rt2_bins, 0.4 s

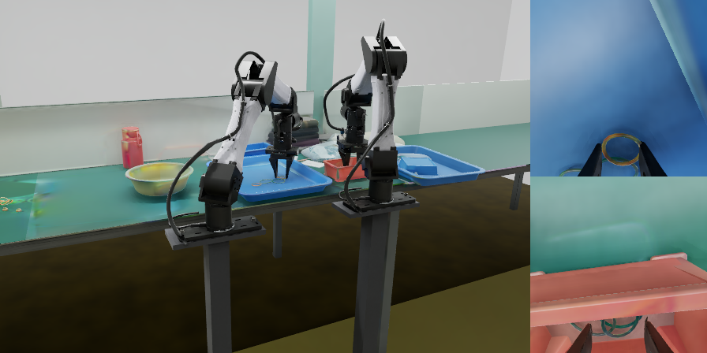R 259 -311 30, 3 0 -100, -15 -99 0, 41. L 321 -83 15, 0 1 -100, -55 -83 0, 29. Camera -957 515 455, 88 -37 -30, -39 -92 0

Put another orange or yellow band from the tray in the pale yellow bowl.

0 137 131 167 114 91 147 140 130 132 160 116 113 130 188
